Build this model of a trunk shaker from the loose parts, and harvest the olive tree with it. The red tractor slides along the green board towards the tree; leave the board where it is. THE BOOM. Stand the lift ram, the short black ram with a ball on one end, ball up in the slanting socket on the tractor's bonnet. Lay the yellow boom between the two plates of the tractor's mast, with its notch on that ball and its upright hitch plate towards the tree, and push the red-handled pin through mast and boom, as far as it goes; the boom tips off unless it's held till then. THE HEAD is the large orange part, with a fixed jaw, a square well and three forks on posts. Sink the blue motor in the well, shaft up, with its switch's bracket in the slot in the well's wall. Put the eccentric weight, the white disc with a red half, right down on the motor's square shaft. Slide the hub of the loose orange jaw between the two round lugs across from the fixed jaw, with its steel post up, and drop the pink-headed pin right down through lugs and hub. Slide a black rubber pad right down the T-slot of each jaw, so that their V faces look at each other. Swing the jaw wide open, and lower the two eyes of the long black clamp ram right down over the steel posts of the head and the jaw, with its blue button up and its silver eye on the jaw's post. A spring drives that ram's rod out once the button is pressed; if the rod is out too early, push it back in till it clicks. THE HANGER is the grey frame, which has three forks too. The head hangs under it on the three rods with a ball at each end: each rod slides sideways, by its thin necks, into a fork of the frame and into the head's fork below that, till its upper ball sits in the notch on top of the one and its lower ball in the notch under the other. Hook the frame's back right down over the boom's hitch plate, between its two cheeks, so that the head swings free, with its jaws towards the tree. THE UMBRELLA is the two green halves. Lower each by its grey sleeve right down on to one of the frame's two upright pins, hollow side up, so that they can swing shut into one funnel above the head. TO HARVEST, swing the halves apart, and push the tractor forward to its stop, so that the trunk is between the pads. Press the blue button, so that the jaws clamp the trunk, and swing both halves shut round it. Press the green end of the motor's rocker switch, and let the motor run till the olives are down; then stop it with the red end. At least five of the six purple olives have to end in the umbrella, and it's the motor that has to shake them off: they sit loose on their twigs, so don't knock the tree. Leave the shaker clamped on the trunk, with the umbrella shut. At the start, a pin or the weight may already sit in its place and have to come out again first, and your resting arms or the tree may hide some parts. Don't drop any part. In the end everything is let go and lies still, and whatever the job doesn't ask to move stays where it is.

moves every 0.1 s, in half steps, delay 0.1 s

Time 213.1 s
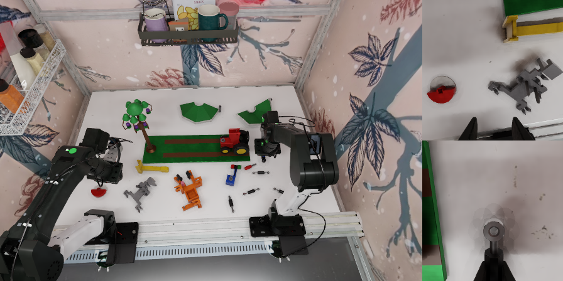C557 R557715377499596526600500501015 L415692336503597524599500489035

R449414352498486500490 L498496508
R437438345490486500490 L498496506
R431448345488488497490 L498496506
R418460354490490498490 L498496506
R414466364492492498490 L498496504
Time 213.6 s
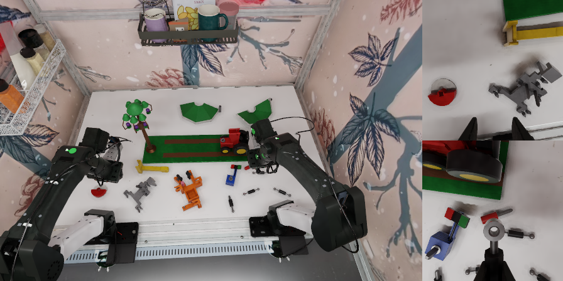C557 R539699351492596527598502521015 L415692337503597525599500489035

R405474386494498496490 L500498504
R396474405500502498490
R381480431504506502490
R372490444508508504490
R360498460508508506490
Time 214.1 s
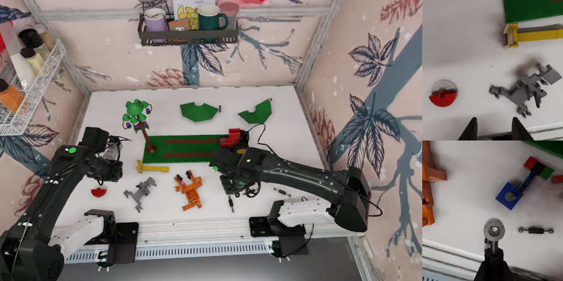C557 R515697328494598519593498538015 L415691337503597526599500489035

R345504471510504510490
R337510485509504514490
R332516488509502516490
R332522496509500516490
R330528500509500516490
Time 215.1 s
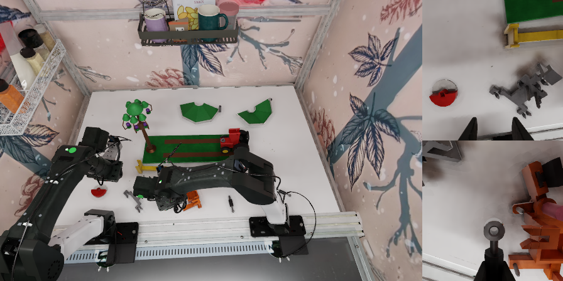C557 R464713323491598520591499543015 L415691337503597526599500490035

R501506512508502508490
R507508512508502506490
R509508514506502506490
R501496512508502508490
R497488512508502508490
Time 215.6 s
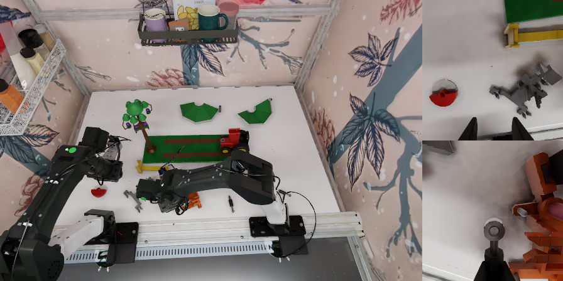C557 R466718323492598520591499542015 L415691337503597526599500490035

R493482512508502508490
R496480510508502508490
R496480510508502506490
R498480510508502506490
R498480508506502506490
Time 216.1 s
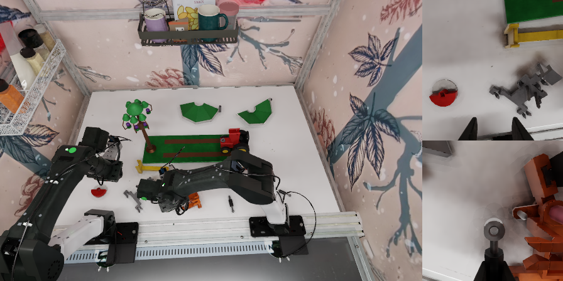C557 R465718324491597522591499542015 L415691337503597526599500490035

R498482506504500506490
R498488504
R500496502
hold
hold
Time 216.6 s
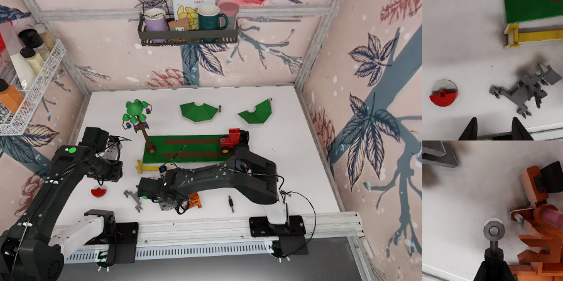C557 R465715325488596524591501542016 L415691337503597526599500490035

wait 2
R504504502
R506508506498500498490
R512508509
R512504509
R514504507
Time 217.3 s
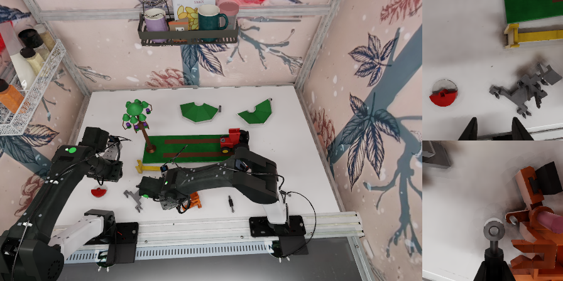C557 R467717326490597524591500541016 L415691337503597526599500490035

R514498505
R512496505
R512496505
R506498502
hold
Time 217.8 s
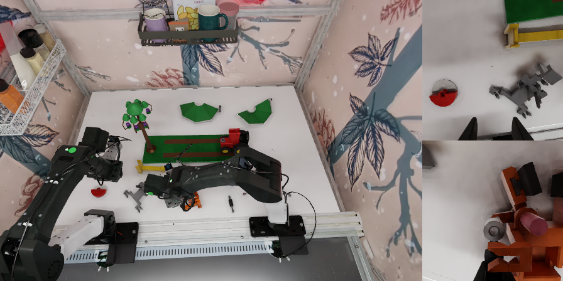C557 R470717328490597524591499541016 L415691337503597526599500490035

R498500496
R498500496
R498500496
R498498496
R498498496
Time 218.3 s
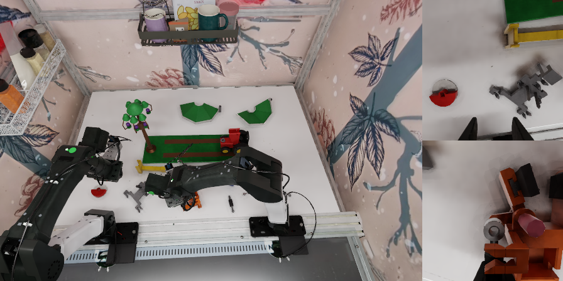C557 R470717328489597524591500542016 L415691337503597526599500490035

R498498496
hold
hold
hold
hold
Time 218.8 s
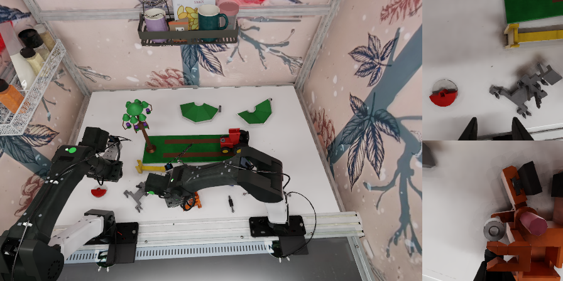C557 R470717327489597523591501542016 L415691337503597526599500490035

R504502500498500498490
R508502502
R508502502
R508502502
R506502500
R506504500
R506502500
R506502500
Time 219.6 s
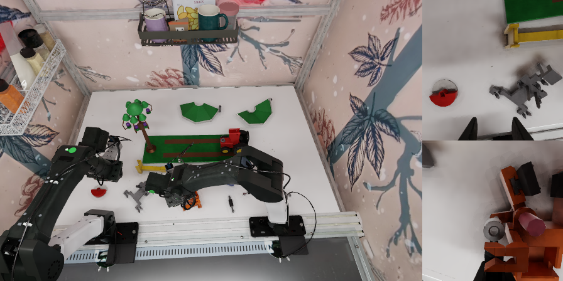C557 R470717328489597522591501542016 L415691337503597526599500490035

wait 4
R500502500
R500504500
R500506500
R500506500500502498490
R498506500
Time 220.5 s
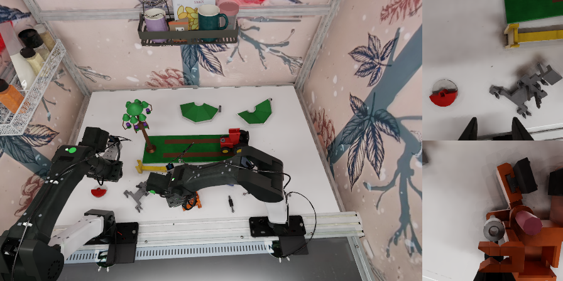C557 R471717328490597522591500542016 L415691337503597526599500490035

R498508500
R496508500
R496510502500502498490
R496512502
R496516502500500496490
R496518500
R498520502
R496520502
R496520502
R498520500
R496518502
R496518502
R496516502
R496514500
R498512500
hold
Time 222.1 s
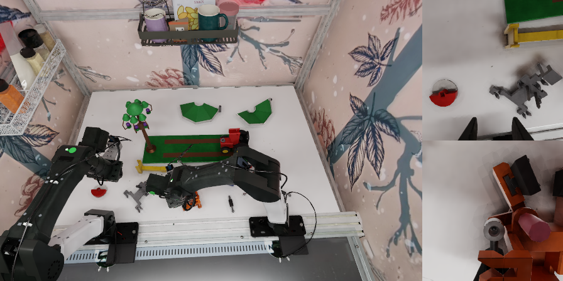C557 R471720328492597522591498542016 L415691337503597526599500490035

R498492500
R498492500
R498492500
R498492500
R498492500
R498492500
R498492500
R498492500
R498492502
R498498502
R498504502
R498508500500500504490
R498514500
R498520500500500506490
R498522500500500506490
R500518500
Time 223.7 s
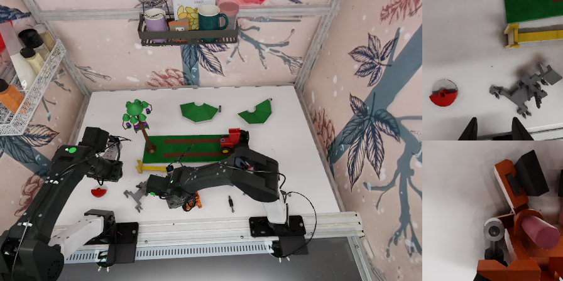C557 R471722328491597522591499542016 L415691337503597526599500490035

R500512500
R500510500
R500508500
R500508500
R500506500
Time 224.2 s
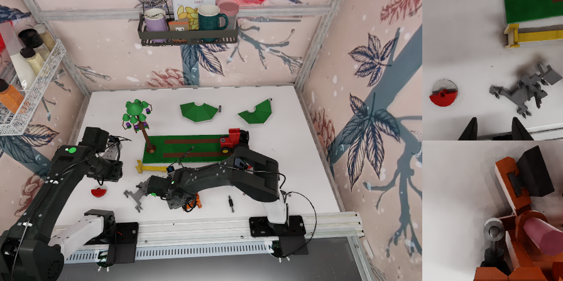C557 R471723328490597522591500542016 L415691337503597526599500490035

R500506498
R500506498
R502506498
R502506498
R502506498
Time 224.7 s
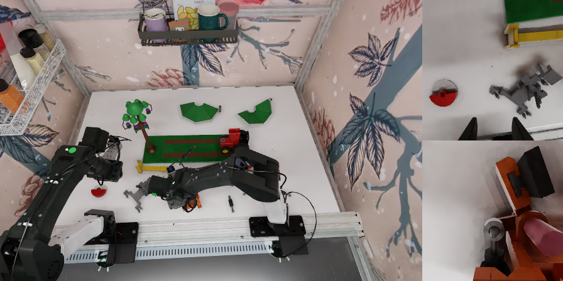C557 R471723328489597522591501542016 L415691337503597526599500490035

R502504498
R502504498
R502504498
R502504500
R502504500
R502504500500500498514
R502504500500500498509
R502504500500500498506
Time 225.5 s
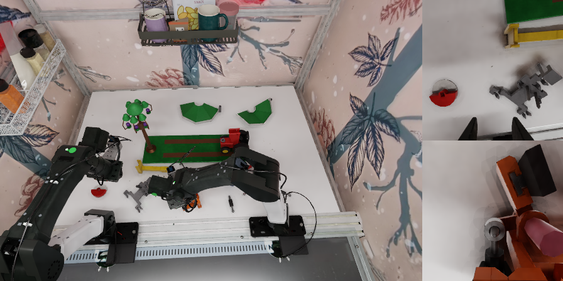C557 R470723328488597521591502542026 L415691337503597526599500490035

R504504500
R504504500
R504504500
R504502500
R504500500
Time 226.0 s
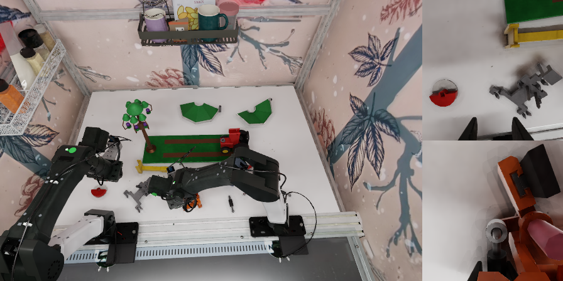C557 R470723328489597521591501542024 L415691337503597526599500490035

hold
R502490500502500502500
R502478500504500504500
R504464498504500506500
R506448498504500508500
R506426496504500510500
R504410494504500508500
R522386503502486504505
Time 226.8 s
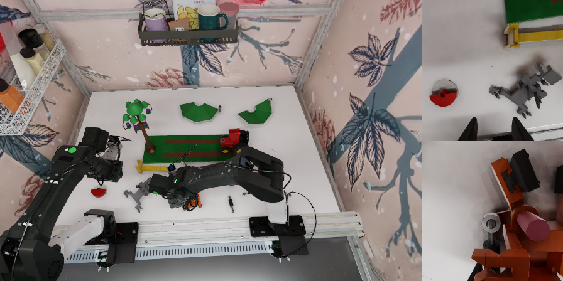C557 R472718327488597521591502542024 L415691337503597526599500490035

R538364512502474500505
R579364530500450496510
R614378545498432490507
R646422555497414482510
R662462549495402474507
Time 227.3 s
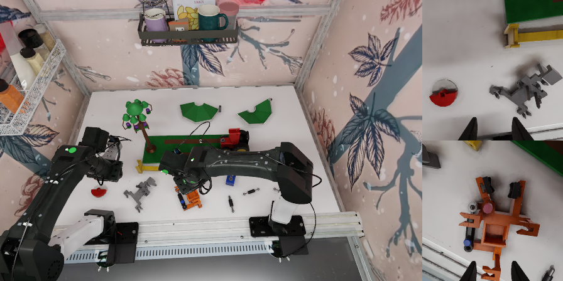C557 R486695336485597520579500561037 L415691337503597526599500490035

R662510539493396472510
R650532537491396476507
R617552527493410486509
R583558522494424494506
R542552512498442502505
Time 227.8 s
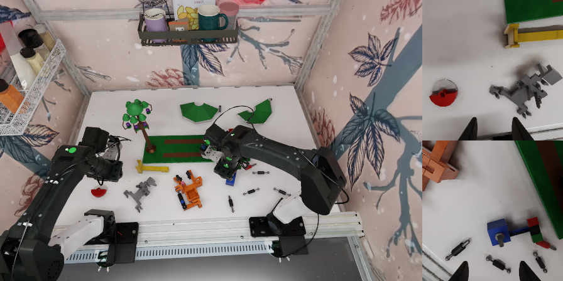C557 R519703346498600507543494590052 L415691337503597526599500490035

R513540513504458510500
R491516512505472514500
R484502509505482514500
R480492507505488512500
R482490503503492512500
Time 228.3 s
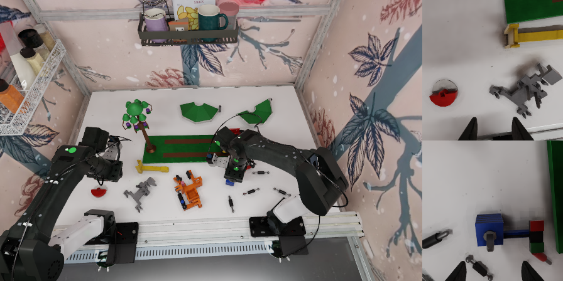C557 R522709347497600506528495596054 L415691337503597526599500490035

R486492499502494510500
R488492499502496510500
R490492500502498508500
R492492498502500506500
R496496498
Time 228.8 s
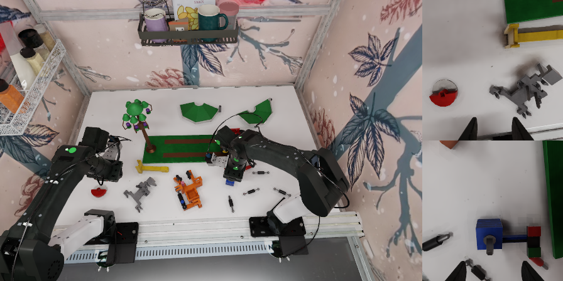C557 R520708348493600507526495596054 L415691337503597526599500490035

hold
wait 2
R500514498496502498500
R500526496494502494500
R500536496492502492500
R502542498490502492500
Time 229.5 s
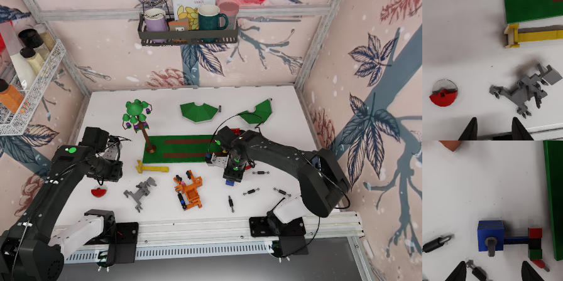C557 R520709347493600506526496597054 L415691337503597526599500490035

R500530498492502494500
R500526500494502494500
R500524500494502494500
R500528500494502494500
R502528498492502494500
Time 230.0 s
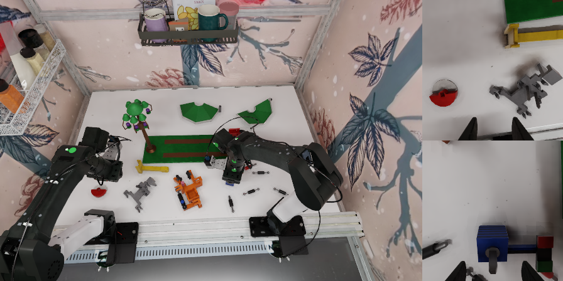C557 R520715347497600502526499597054 L415691337503597526599500490035

R502528498494502494500
R502526498494502494500
R502524498494502494500
R502518498494502494500
R504514498496502496500
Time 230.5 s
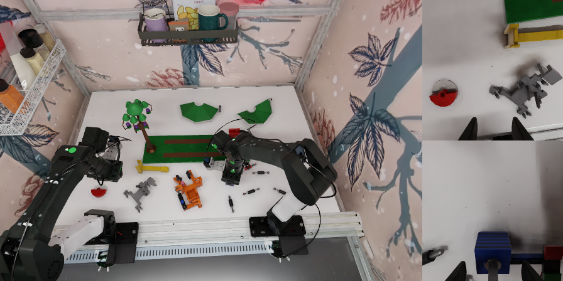C557 R520718347498600500526500597054 L415691337503597526599500490035

R504510498
R504508498
R504508496
R504508496
R504508496
R504506496
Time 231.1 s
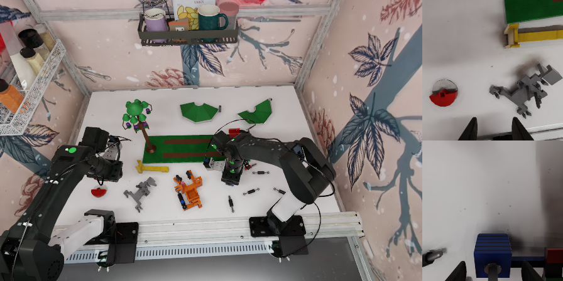C557 R520719347499600500526501597054 L415691337503597526599500490035

R502502498
hold
hold
R500500502500500500468
R500500502500500500468
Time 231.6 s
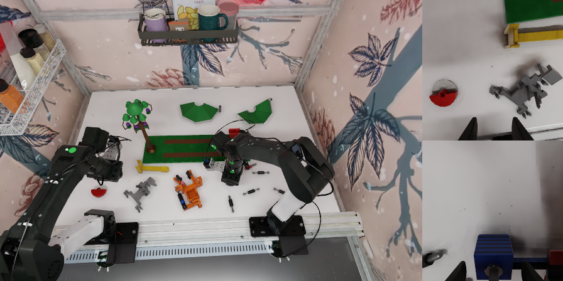C557 R520719347499600499526501596040 L415691337503597526599500490035

R500500502500500500483
R498500502500500500490
R498500502500500500490
R498500502500500500490
R500500502
R500498502
R498500500
R498500500
R496474500
R496448500500504500490
R467412486500524502490
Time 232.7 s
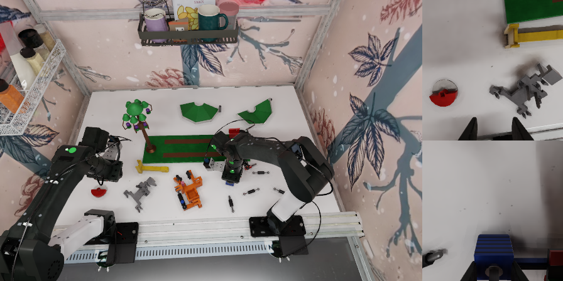C557 R520718347500600498527501596034 L415691337503597526599500490035

R439386469502544504490
R412382448500564508490
R405392434498582508490
R401426427494596508490
R393452425492604506490
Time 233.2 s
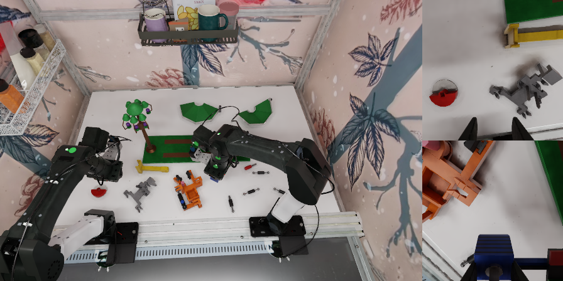C557 R503700342494600502551501586033 L415691337503597526599500490035

R389492429492602504490
R383512435494598504490
R422524462498574504490
R452524488500552504490
R482520507502532504490
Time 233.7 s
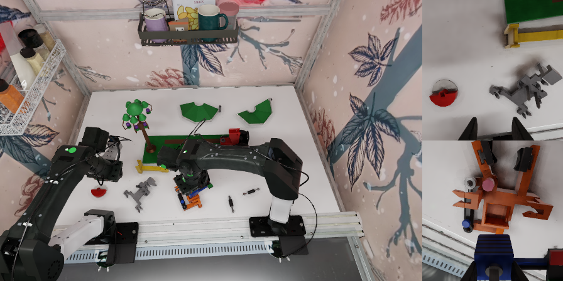C557 R482702328495600499587504550033 L415691337503597526599500490035

R491520512504520502490
R497526512504512500490
R501530512502508498490
R503532512502506498490
R501532514
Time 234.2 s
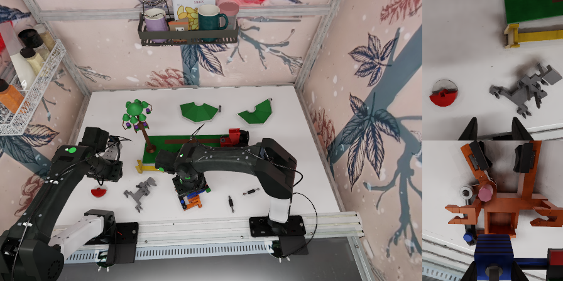C557 R481707328497600499591503542033 L415691337503597526599500490035

R502522510
R502510508
R500500508
R502498506
R504498506
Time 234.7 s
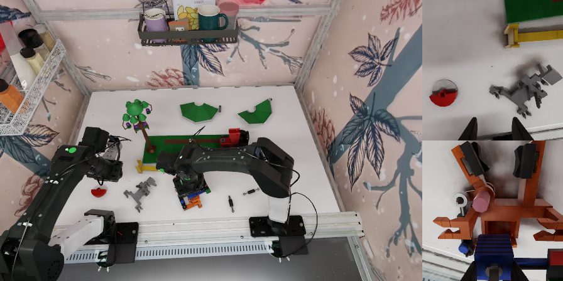C557 R481710329497600499591504542033 L415691337503597526599500490035

R504498506
R504498504
R504496504
R502496504
R502494504
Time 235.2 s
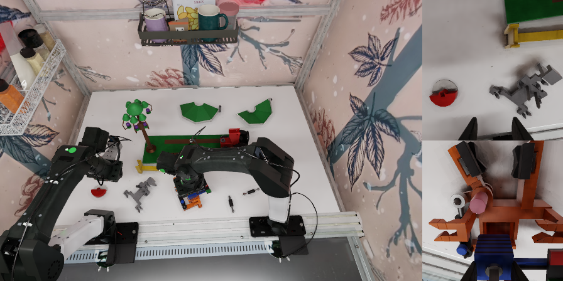C557 R482711329497600499591503541033 L415691337503597526599500490035

R500494502
R500494502
R500494500
R498492500
R498494500
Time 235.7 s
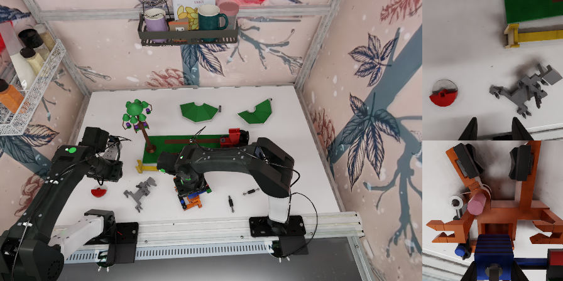C557 R482710330497600500591503541033 L415691337503597526599500490035

R498496500
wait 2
R500500502
R500502504500502498490
R500504506
R502506508
R502508510498504498490
R502510510
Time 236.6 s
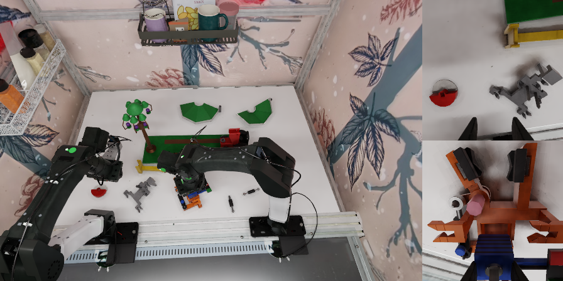C557 R482710331497600501592503540033 L415691337503597526599500490035

R500510506
R498510502
R498510500
R498510500
R498510500
R498510500
R498510500
R498508500
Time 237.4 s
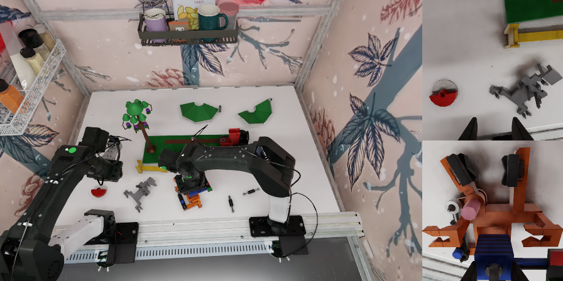C557 R482711331497600500592502539033 L415691337503597526599500490035

R496504500
hold
R496498500
R496498500
R498498498
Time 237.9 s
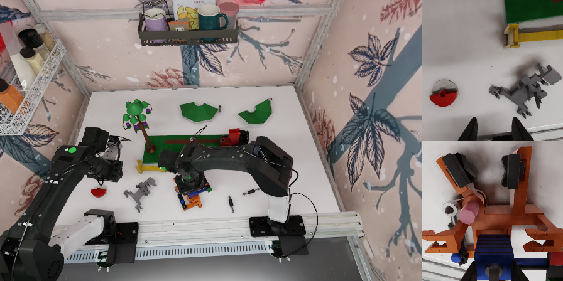C557 R482712332498600500592502539033 L415691337503597526599500490035

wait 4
R500502496500498498490
R500502496
R500504494
R500502496
R500502496
R500502496
R500502496
R500502496
hold
hold
hold
